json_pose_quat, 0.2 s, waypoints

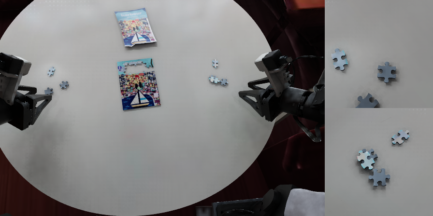R 294 -272 42, 60 51 -62, 62 -79 -4, 37. L 313 239 44, 64 -44 -63, -54 -84 4, 43. Camera 49 -6 545, 38 -8 -92, -9 -99 5
{"right": {"position": [0.294, -0.272, 0.042], "rotation": [0.161, -0.853, -0.284, -0.407], "gripper": 0.037}, "left": {"position": [0.313, 0.239, 0.044], "rotation": [0.139, 0.870, -0.245, 0.405], "gripper": 0.043}}

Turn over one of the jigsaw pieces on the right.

{"right": {"position": [0.296, -0.269, 0.049], "rotation": [0.168, -0.833, -0.300, -0.433]}, "left": {"position": [0.310, 0.232, 0.046], "rotation": [0.145, 0.843, -0.273, 0.441], "gripper": 0.042}}
